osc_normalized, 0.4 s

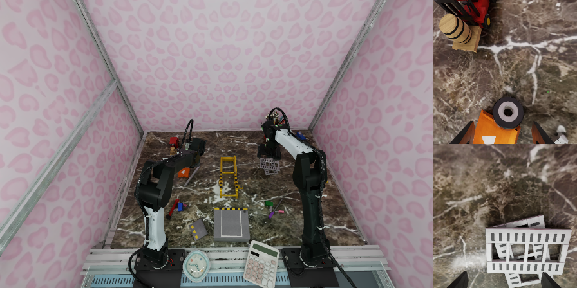R 468 -214 59, 10 -1 -100, -19 -98 -1, 73. L 456 231 57, 50 34 -80, 23 -94 -25, 56. Camera -122 59 876, 65 1 -76, -1 -100 -2

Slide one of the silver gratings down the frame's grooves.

[-0.003, 0.000, 0.001, 0.000, 0.000, 0.000, -0.59, -0.001, -0.003, 0.003, 0.000, 0.000, 0.000, -0.21]
